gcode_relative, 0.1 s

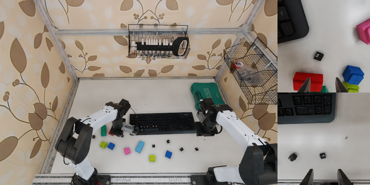R 221 -284 105, 0 0 -100, 0 -100 0, 36. L 251 177 62, -3 2 -100, -98 17 4, 36. Camera -123 52 905, 63 1 -78, 0 -100 -1

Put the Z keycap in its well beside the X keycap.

T1 G91 G1 X0.0 Y0.0 Z0.0 A0.0 B0.0 C0.0 S36.1
T2 G91 G1 X0.2 Y-0.3 Z-2.0 A-0.1 B0.0 C-2.1 S35.8
